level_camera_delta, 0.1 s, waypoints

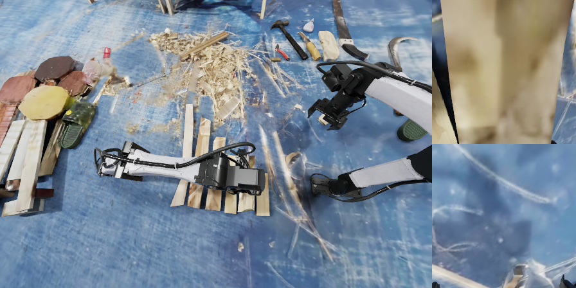R 413 593 298, 5 100 -6, 70 -7 -71, 83. L 91 593 41, 45 89 -6, 89 -45 -10, 54. Camera 716, -4 94 33, 100 4 0

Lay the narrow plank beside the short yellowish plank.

R536490525506500504501 L507540490502498502460
